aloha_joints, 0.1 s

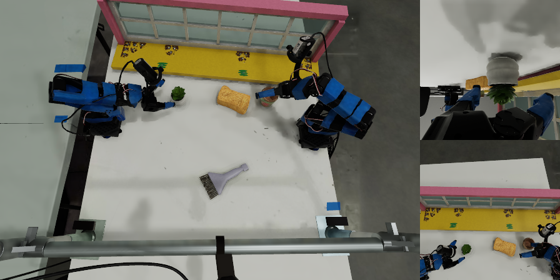R joints 39 -72 64 61 62, 91 -183 100, 34 48 -81, 45 -84 -31, 83. L joints -18 -52 91 -6 93, 67 135 57, 24 -80 -55, 96 29 0, 75. Camera -279 -3 668, 33 0 -94, 6 -100 2
[-0.315, -0.901, 1.596, -0.099, 1.615, 0.66, 0.682, -1.252, 1.125, 1.070, 1.081, 0.73]

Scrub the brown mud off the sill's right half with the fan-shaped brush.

[-0.238, -1.102, 1.553, 0.016, 1.616, 0.58, 0.407, -0.828, 0.767, 1.112, 0.536, 0.61]
